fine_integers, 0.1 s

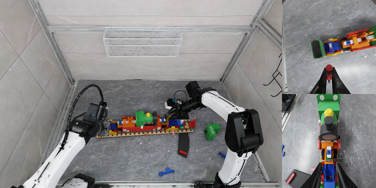R 348 -104 140, -4 71 -70, 100 7 1, 32. L 262 250 175, 51 -1 -86, -15 -99 -8, 12. Camera -120 65 888, 64 -1 -77, 0 -100 1
34767,-10385,13976,-16871,-18099,-7112,3227,26240,25029,17508,-29856,2555,-8283,1215

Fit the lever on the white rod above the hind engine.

34755,-10384,13992,-16873,-18100,-7102,3250,28934,22446,20750,-28782,849,-12077,0
